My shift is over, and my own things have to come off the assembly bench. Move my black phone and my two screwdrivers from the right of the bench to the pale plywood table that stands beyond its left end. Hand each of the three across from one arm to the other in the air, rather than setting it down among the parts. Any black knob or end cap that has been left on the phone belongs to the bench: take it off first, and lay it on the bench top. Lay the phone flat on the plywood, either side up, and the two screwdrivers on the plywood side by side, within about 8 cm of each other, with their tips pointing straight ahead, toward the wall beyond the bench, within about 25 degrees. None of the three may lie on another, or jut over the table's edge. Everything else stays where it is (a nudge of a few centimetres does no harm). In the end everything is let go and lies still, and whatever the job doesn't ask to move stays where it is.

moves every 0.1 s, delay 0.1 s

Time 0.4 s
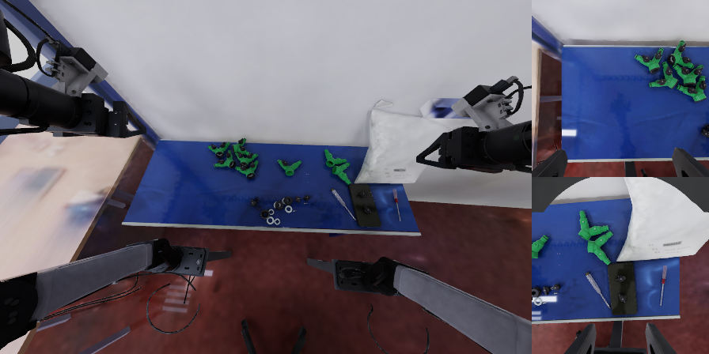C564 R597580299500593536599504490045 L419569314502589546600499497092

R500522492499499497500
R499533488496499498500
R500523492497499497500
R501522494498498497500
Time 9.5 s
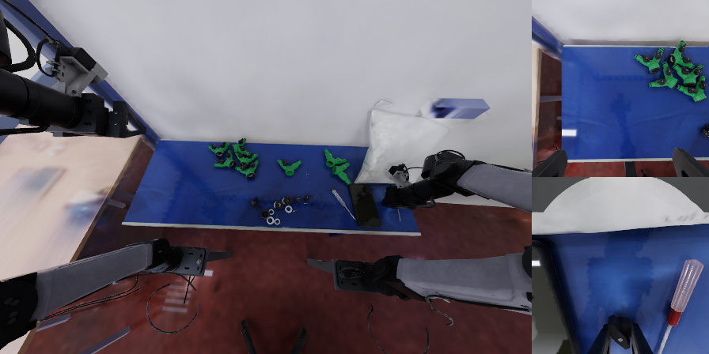C564 R615644292501600504600500493019 L419569314502589546600499497092

hold
R499500500501500501515
R499500500501500501515
R499500500501500501512
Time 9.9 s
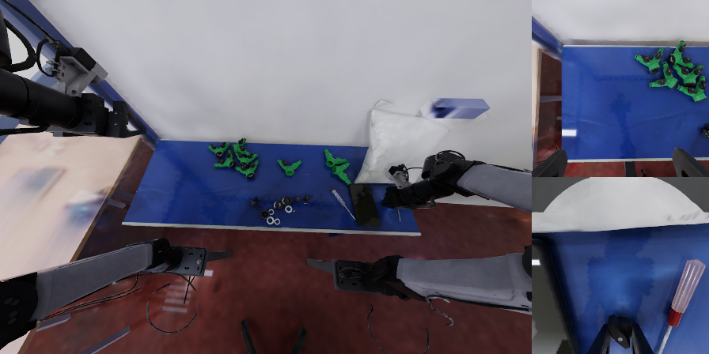C564 R615644292500600504600500493026 L419569314502589546600499497092

hold
hold
hold
R495479501
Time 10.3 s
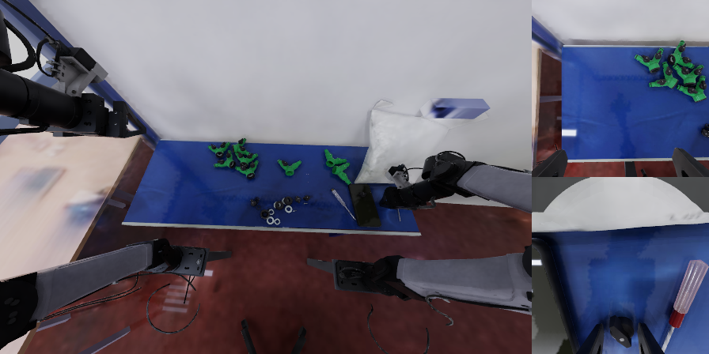C564 R614644292499600505600501493033 L419569314502589546600499497092

R491459502
R478446508
R467439515
R460456513500502500509
R463474506497504501509
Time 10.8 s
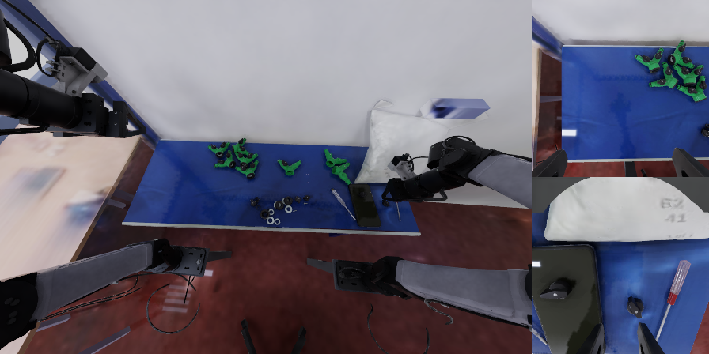C564 R609632296500600508600500497035 L419569314502589546600499497092

R472485502496506501505
R479486504498506500500
R485486507500506499500
R490487506500505498500
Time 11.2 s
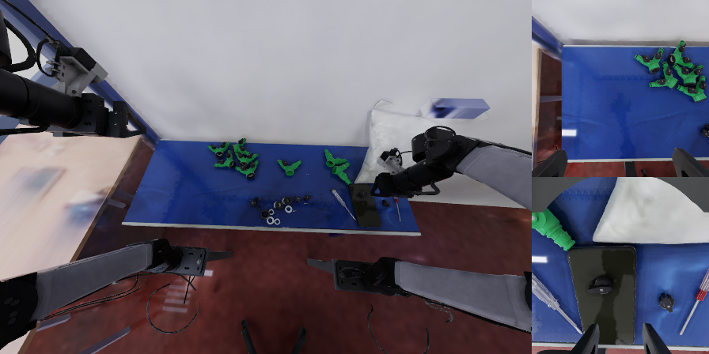C564 R599629297498600505600502497041 L419569314502589546600499497092

R493491505500504498500
R495494505500503498500
R495496506500503498500
R495498506500503498500
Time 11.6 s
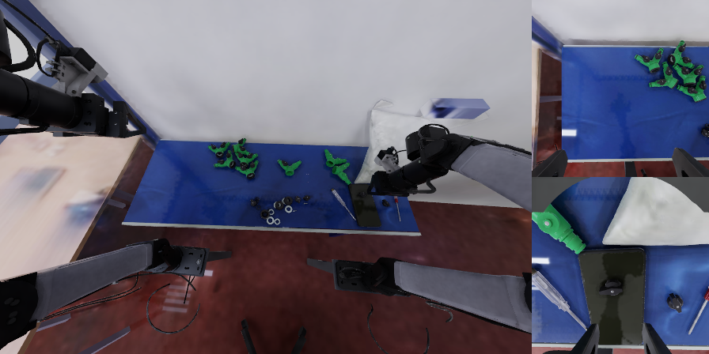C564 R596629298498600505600502495041 L419569314502589546600499497092

R495500507500502498500
R496501507501502498500
R498500506501502497500
R499499505501502497500
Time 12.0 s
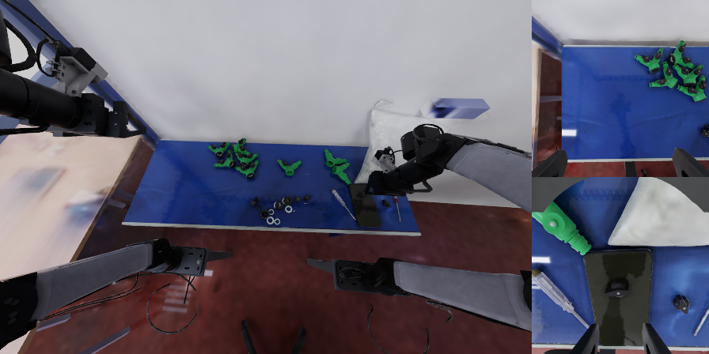C564 R595629299498600504600502495041 L419569314502589546600499497092

R499499504500502498500
R500499503
R500499503
R500498503
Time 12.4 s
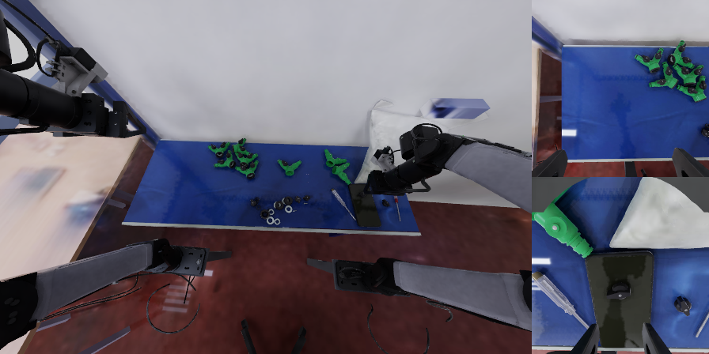C564 R594629299498600504600502494041 L419569314502589546600499497092

R501498503
R502497502
R503497502
R502497503
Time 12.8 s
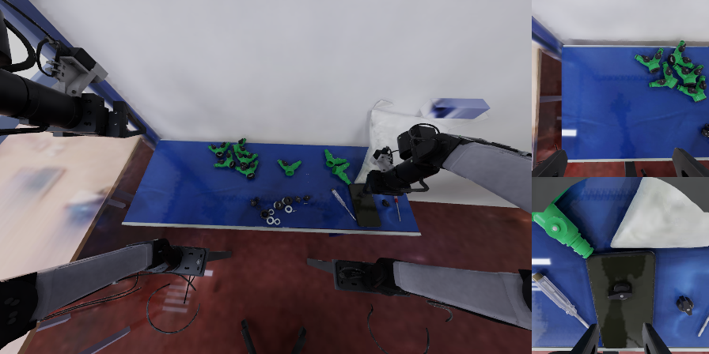C564 R594630299498600504600502493041 L419569314502589546600499497092

R502497503
R501498502
hold
hold
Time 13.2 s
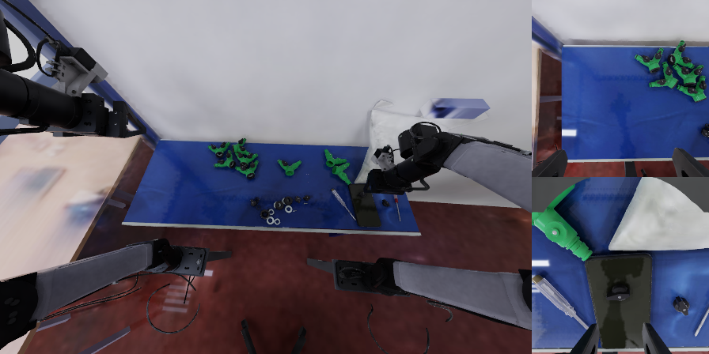C564 R594629300499600505600501492041 L419569314502589546600499497092

hold
R499510500506500499500
R498518500510500499500
R498521497511500499500
R498518499510500499500
R499513506511500499500
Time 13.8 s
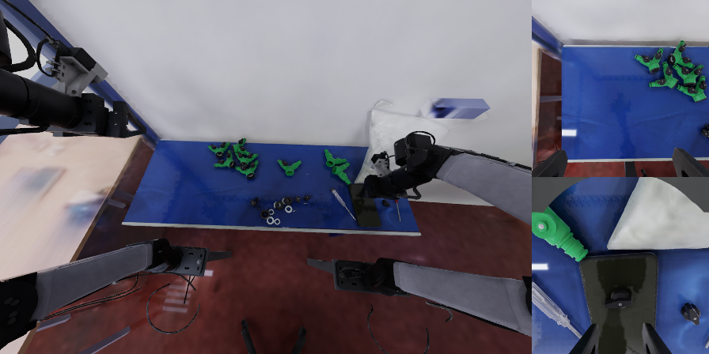C564 R594635298500600509600500492041 L419569314502589546600499497092

R499511507510500500500
R499507504508499500500
R499505503506499501500
R499506503505499501500
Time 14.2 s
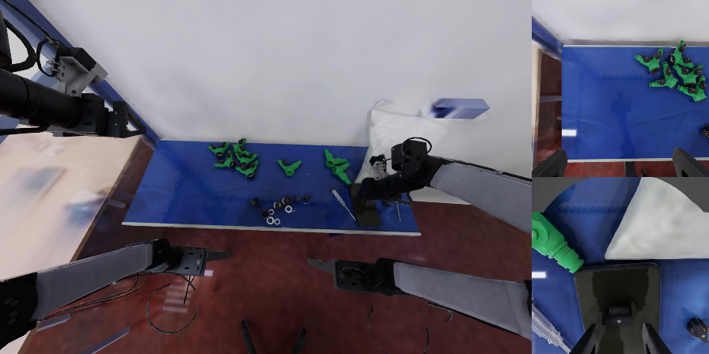C564 R594638300502599515600499492041 L419569314502589546600499497092

R498508501503499501500
R498509498
R498511497
R497513496
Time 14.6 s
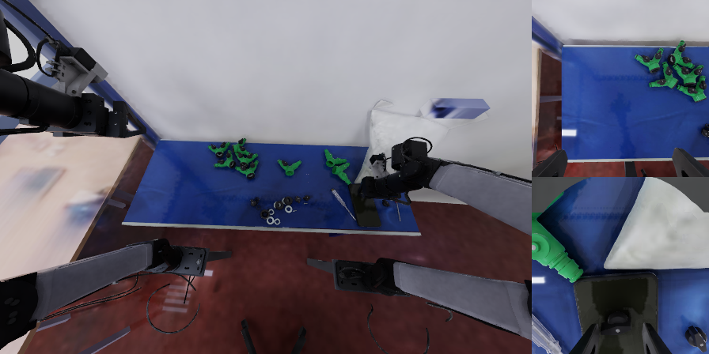C564 R595639302503598519600499492041 L419569314502589546600499497092

R497512495
R497510494
R497508494
R497508493
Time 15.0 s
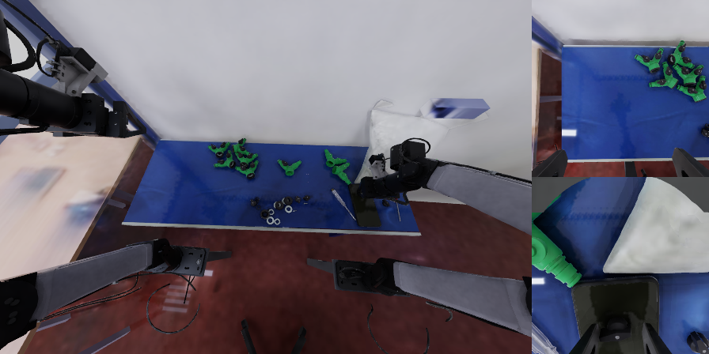C564 R595640302503598519600499492041 L419569314502589546600499497092

R496508493
R497507494
R498503498
R498501500
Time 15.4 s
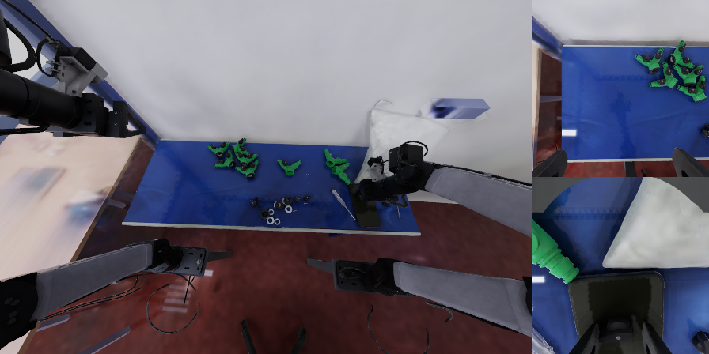C564 R594641300502598518600499492041 L419569314502589546600499497092

hold
hold
hold
hold
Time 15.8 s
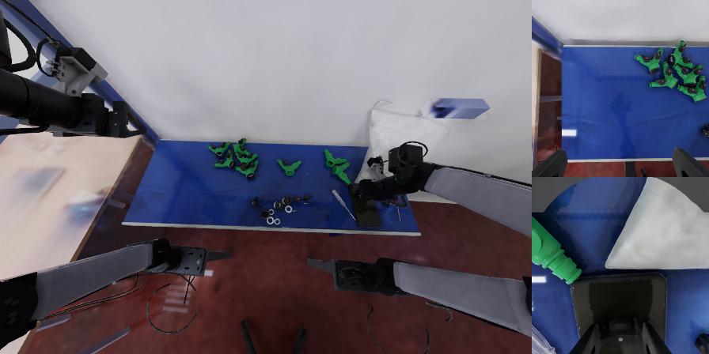C564 R594642301501598518600500493041 L419569314502589546600499497092

hold
hold
R500500499500500500460
R500500499500501500460
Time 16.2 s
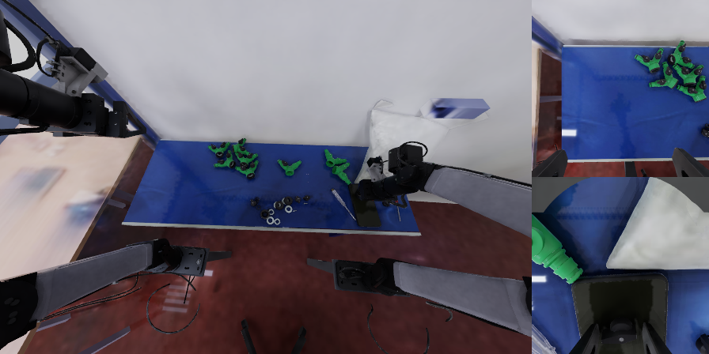C564 R594642300501598518600500493035 L419569314502589546600499497092

R500500500500501500473
R500500500500501500473
R501500500500501500473
R507484500
R512467500
R525464502
R537464505
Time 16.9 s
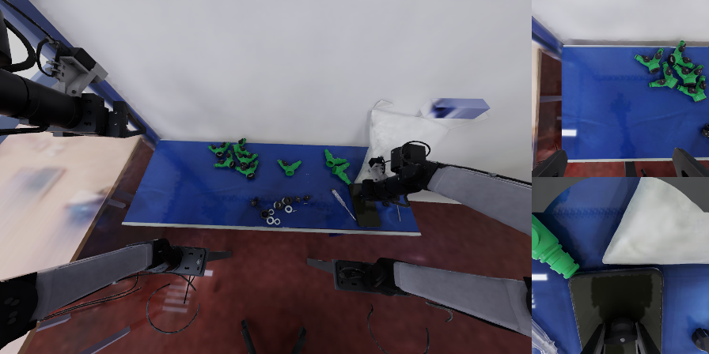C564 R595639300501599517600501492028 L419569314502589546600499497092

R536474502
R532491499500496500490
R527503499499495500490
R525510501499495501490
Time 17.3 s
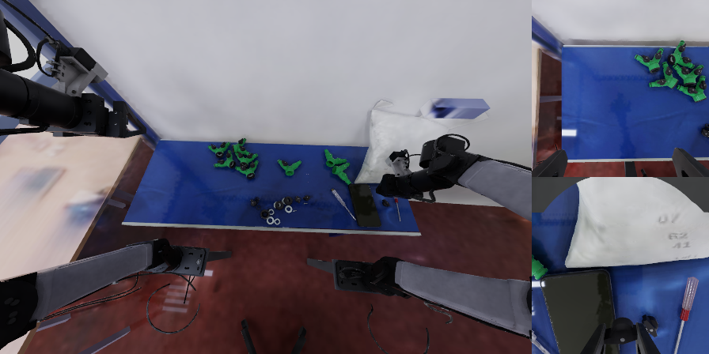C564 R607634300502598519599500489028 L419569314502589546600499497092

R520506504500496500490
R515505509503496499490
R512505512504497498490
R510507512504498499490
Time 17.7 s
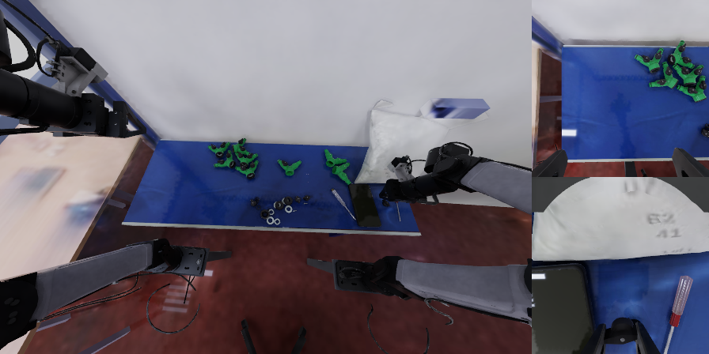C564 R612638299500599516600501491028 L419569314502589546600499497092

R509508508503499499490
R507508506
R506507504
R504508503
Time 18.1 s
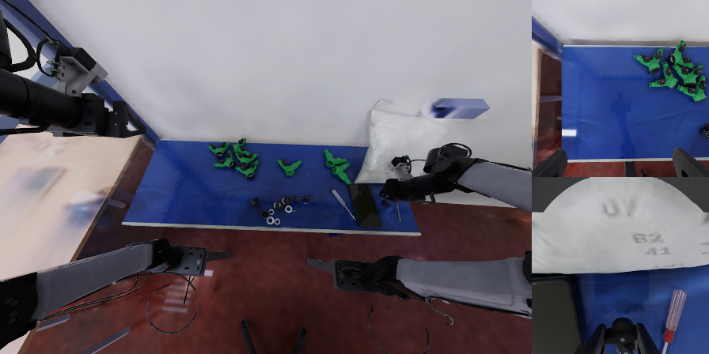C564 R614641300501598518600501492028 L419569314502589546600499497092

R503509502
R502509501
R502506501
R502503502
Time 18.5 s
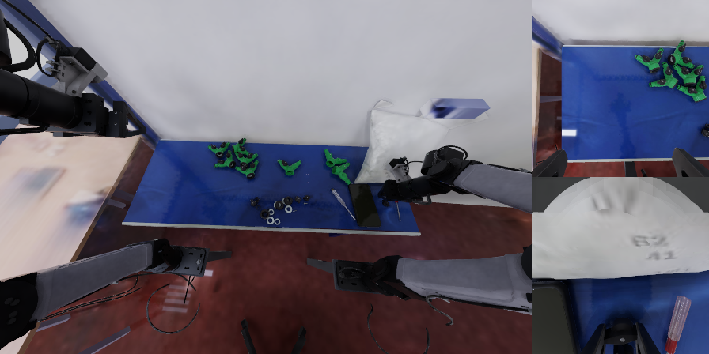C564 R614643301501598518600500492028 L419569314502589546600499497092

R502501502
R502501501
R502501501
hold
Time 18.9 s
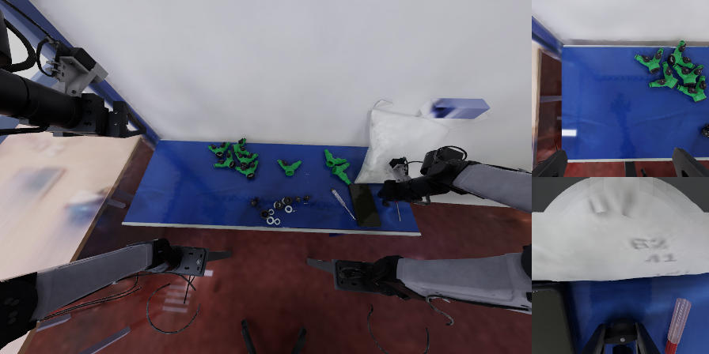C564 R615644301501598518600500493028 L419569314502589546600499497092

hold
hold
hold
hold
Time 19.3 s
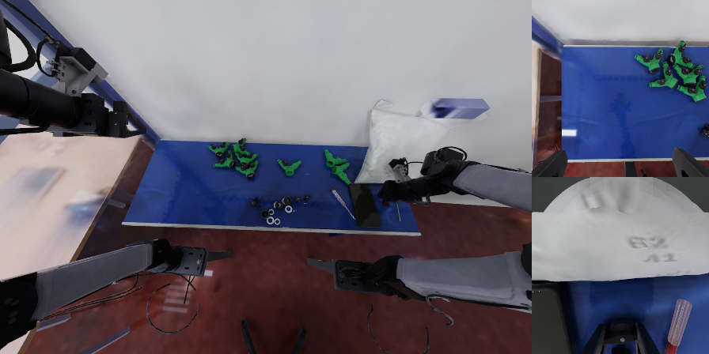C564 R615644301501598518600501493028 L419569314502589546600499497092

R501499501500500500515
R501499501500500500515
R500499501500500500513
hold
hold
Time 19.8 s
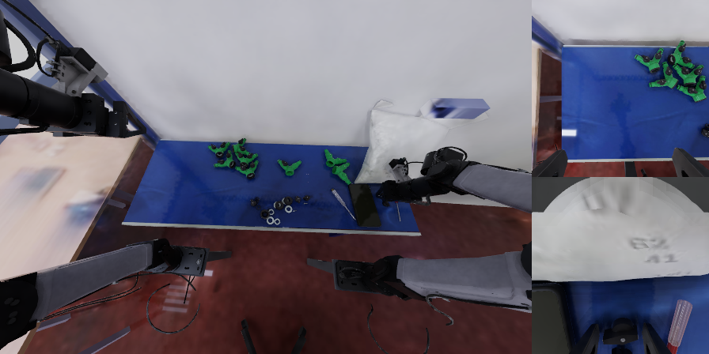C564 R615644301500598519600501493041 L419569314502589546600499497092

hold
R504478495500502500500
R507457489501504500500
R520448483502508499500
R528447479504510499500
R520469481502508500493
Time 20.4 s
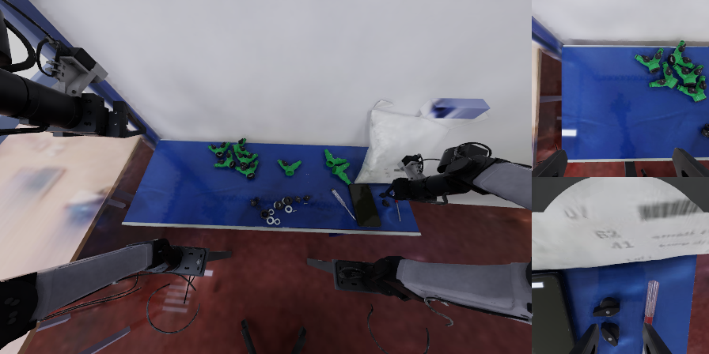C564 R620635299503598521599500486041 L419569314502589546600499497092

R508489486499504502493
R499498493
R499500497500500501500
R501502498501501501500
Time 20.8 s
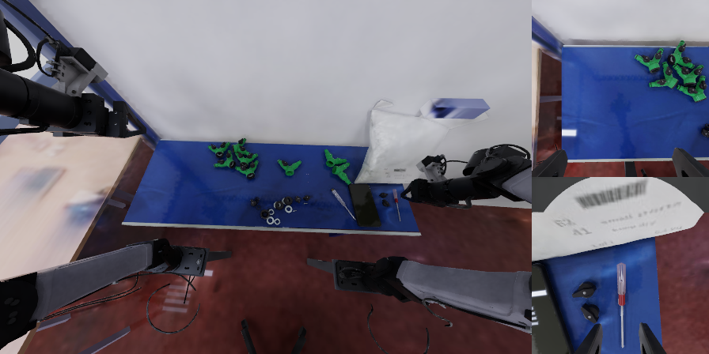C564 R626631295504598522598500480035 L419569314502589546600499497092

R501502498
R500502497
R498502498
R498502499
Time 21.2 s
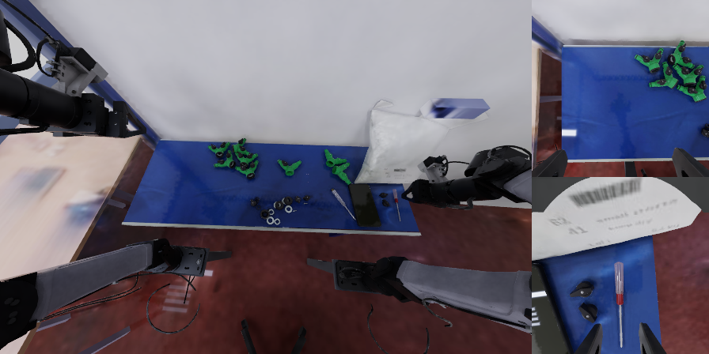C564 R626631295504598522598501479035 L419569314502589546600499497092

R498502499
R498502499
R498502499
R498502499
R498502499
R499501499
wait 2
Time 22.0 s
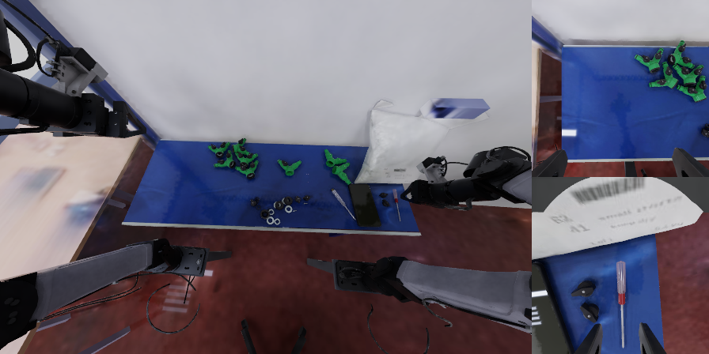C564 R626631295503598522598501479035 L419569314502589546600499497092

hold
R501510503
R502518506
R502520506
R502518508
R503514509
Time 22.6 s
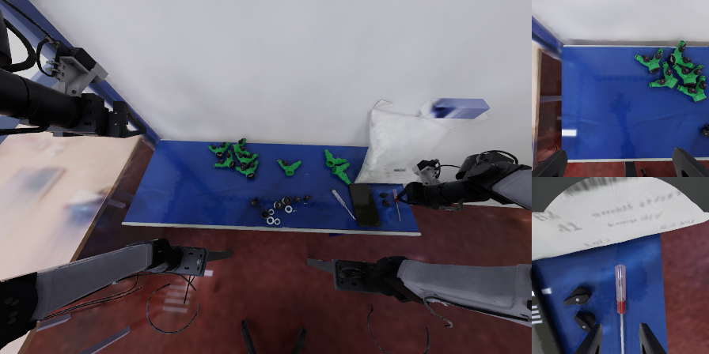C564 R626636295502598521598502479035 L419569314502589546600499497092

R503512509
R501509506
R500507505
R500507505
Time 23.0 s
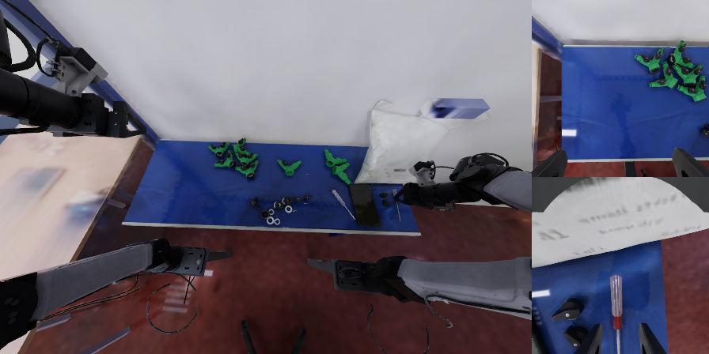C564 R627640296503598522598502479035 L419569314502589546600499497092

R499509505
R498509504
R498508504
R498508505
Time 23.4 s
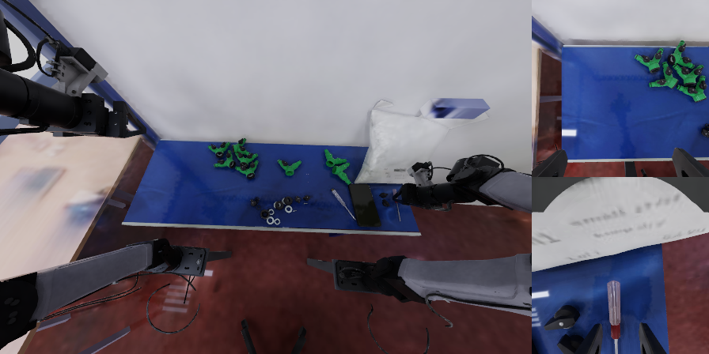C564 R627642297503598522598501479035 L419569314502589546600499497092

R498506505
R497504504
R497502503
R497502503
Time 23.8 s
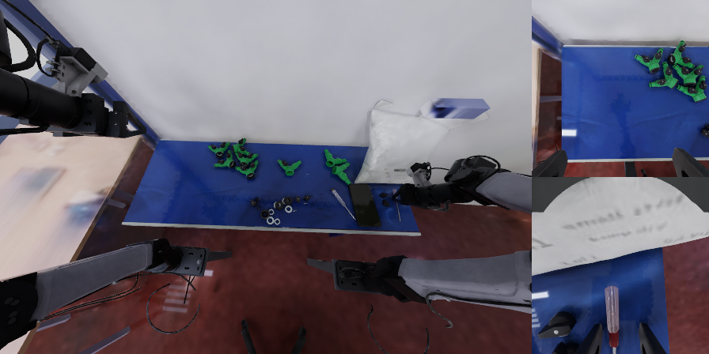C564 R628644297504597522598501479035 L419569314502589546600499497092

R496502502
R496502502
R497502501
R498501500
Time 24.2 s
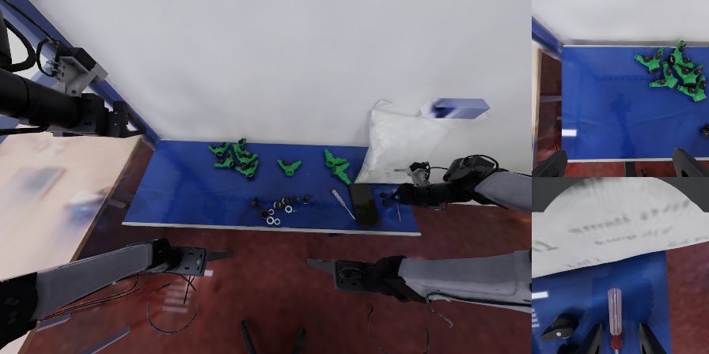C564 R627644298504597522598501479035 L419569314502589546600499497092

hold
hold
hold
hold
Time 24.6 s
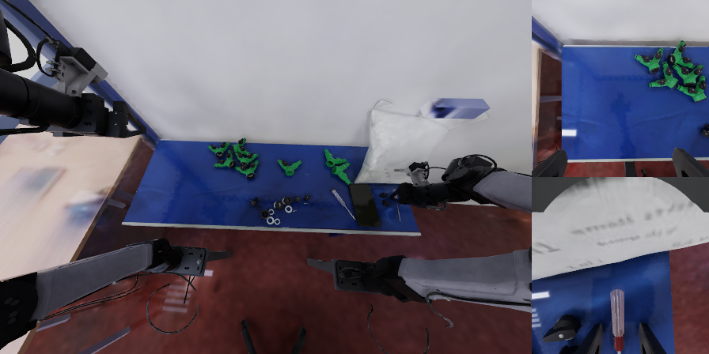C564 R627644298503597522598502479035 L419569314502589546600499497092

R501500499499499499464
R501500500499499499464
R501500500499499499487
R501500499499499499491
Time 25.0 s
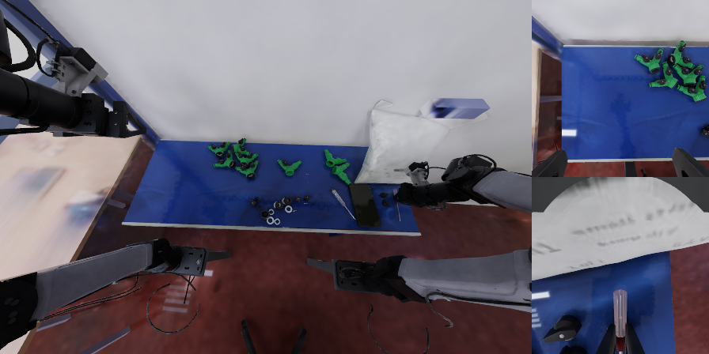C564 R627644298503597522598502479010 L419569314502589546600499497092

R501500499499500499491
R501500499500500499491
R498486494500500500491 L514507502502500494500
R496473489501501501491 L527513505503500488500
R495465487 L534516506504500485500
R488457488503503504491 L536510508506499482500
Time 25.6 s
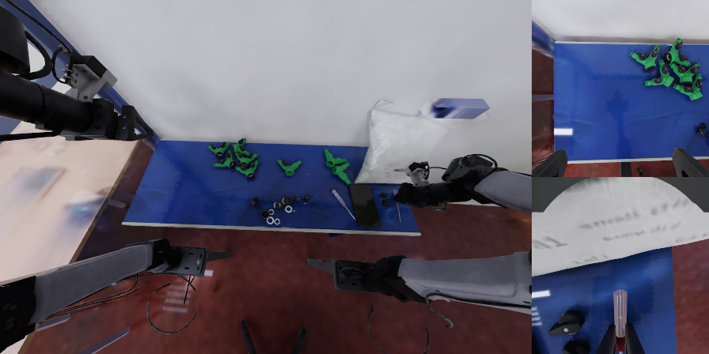C564 R626642297503598522598502479010 L423574315506589544600495497092

R481455490504505508491 L534505509508498481500
R476454491505506511491 L535505510508497480500
R468455496507507513491 L534505509508498479500
R461459500508507515491 L534503509507498479500
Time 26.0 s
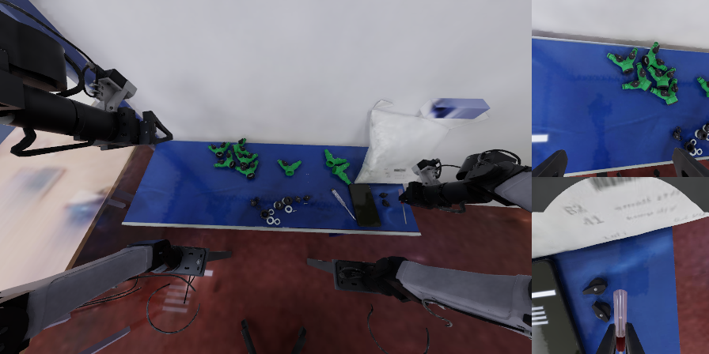C564 R621632294500597523597506476010 L432579316519587546598480498092

R456462502508507517491 L532502510507498479500
R465470504507505514491 L525497509506499484500
R464470506508504514491 L524497508505499483500
R461470508508504515491 L525497507505499482500
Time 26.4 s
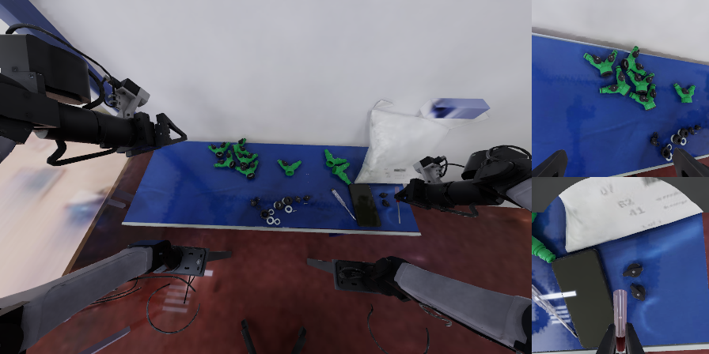C564 R611625293490596527594518472010 L439583317531582549594465500092

R454467510509503517491 L529502505504500480500
R464472509508503514491 L524499504504501484500
R463473509508504515491 L523496505504501484460
R460473509508504517491 L524495506504501483460
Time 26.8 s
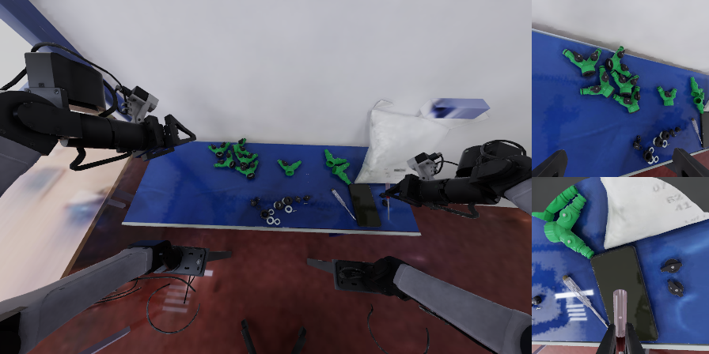C564 R600620295479593531591530472010 L445586318541577549588452502082

R452471510508503519491 L527498505503501481474
R463476507507502516491 L523497503503501484494
R461478506506502517491 L523495504503502483500
R458479507505502519491 L524494504503502482500
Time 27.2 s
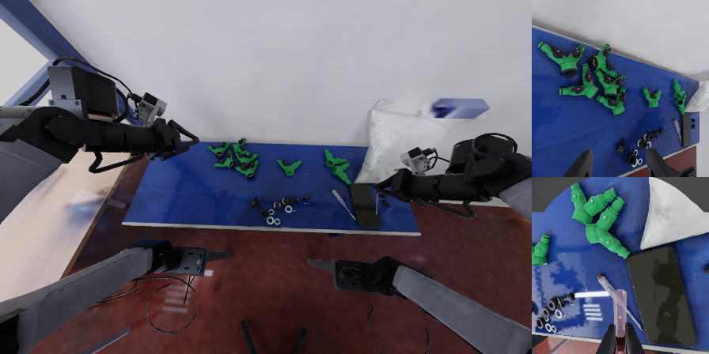C564 R590615297469588536587542473010 L450589320551571549580441504048

R450478507505501521491 L526496504503503480500
R448478508505501522491 L527497503501504479500
R449478510506502523491 L527495503501504479500
R452477512507502522491 L527494504501504479500
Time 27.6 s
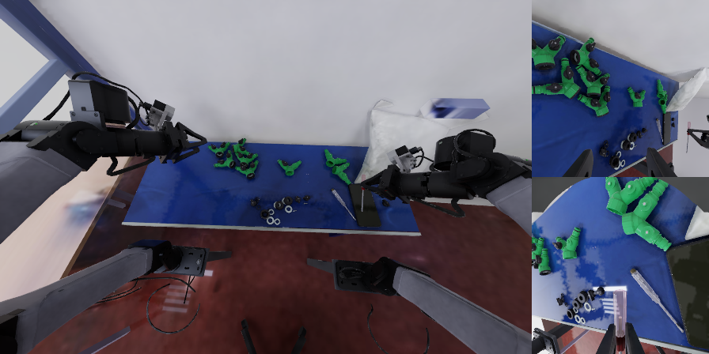C564 R578613298457583536580553473010 L455591320560565547572430505048

R452476513507502523491 L527496504500505479500
R452475515507501523491 L527498504499506479500
R453475515506501523491 L526498504499506480500
R453474516506501523491 L526500504497507480500
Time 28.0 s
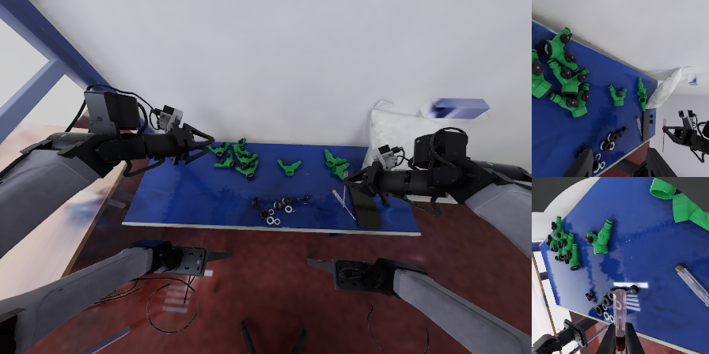C564 R564610301444574537570567474010 L461592321571554545559419505047

R453473516506500524491 L526499503497507480500
R454472516506500524491 L524499503497507480500
R454472517505500524491 L524499502496508481500
R453472517505499524491 L524498502496509481500
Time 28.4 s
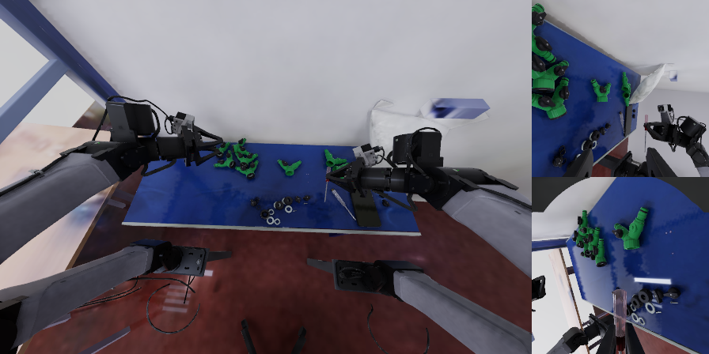C564 R548608304430561537555579474010 L468595322581543539543410509047

R454473517504499523491 L524497501496510482500
R454474517503498523491 L524498499495510482500
R454473518504498523491 L524498499495511482500
R458473517504498522491 L521498498495511483500
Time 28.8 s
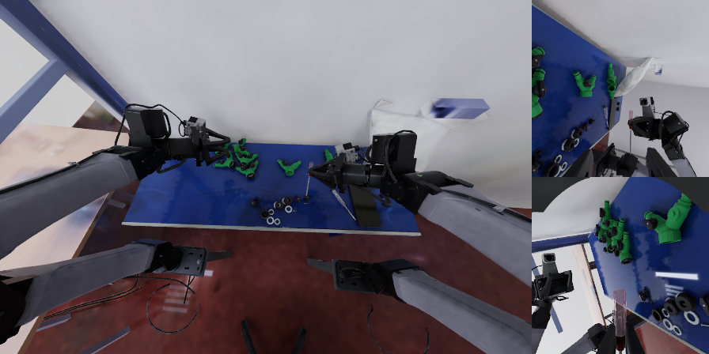C564 R534606307420549536541587472010 L474597324589532532529405513047

R458471516504498522491 L521497497495512483500
R457469516505498523491 L522496497494512483500
R460470514505497521491 L521496496495512485500
R461471514505497520491 L519496495495512487500
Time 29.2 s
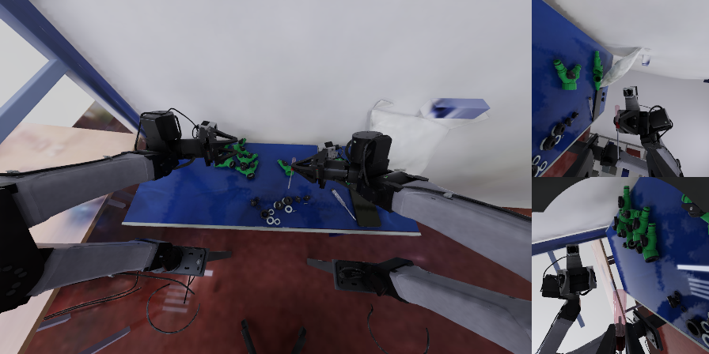C564 R521605311413536534526592470010 L480599325595520523516403519047

R465471514505498519491 L516494494497512489500
R468470513506498518491 L514495493497511490500
R473469513507499516491 L512496493497510491500
R479467513508500514491 L509496494498508493500
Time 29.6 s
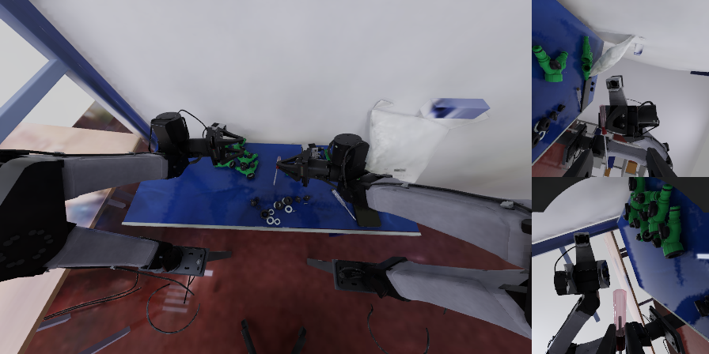C564 R511605313408526530515593466010 L485599325598512514508403524047

R482467513509500513491 L508497493499507495500
R485467514509500512491 L507497493499507496500
R486468514509500511491 L507499493499506496500
R487468513509500510491 L506501495498506497500
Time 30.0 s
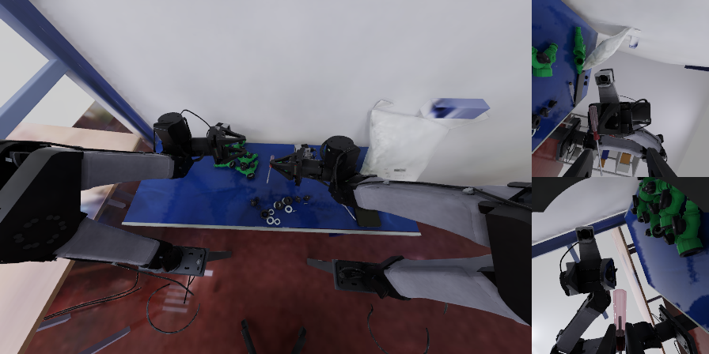C564 R506605314406520529509593465010 L486598325599507510504404526047

R487469512509500509491 L505501495499505497500
R487471511509500509491 L505500495499505498500
R488472511508500508491 L505500495499505498500
R492473510508500507491 L505500496500505498500
